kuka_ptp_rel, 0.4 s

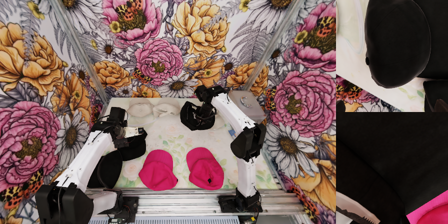R joints 22 123 126 -89 -1 56, 392 -145 165, 5 4 -100, -55 -83 -6, 20. L joints -6 76 65 -54 -8 77, 307 298 165, 42 10 -90, -89 -13 -43, 92. Camera -60 58 795, 64 -1 -76, -1 -100 0

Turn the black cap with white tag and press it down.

R: PTP_REL {A1 1.48, A2 7.95, A3 8.64, A4 -0.99, A5 -1.42, A6 -38.53}
R: GRIP(0.0)
L: GRIP(92.4)
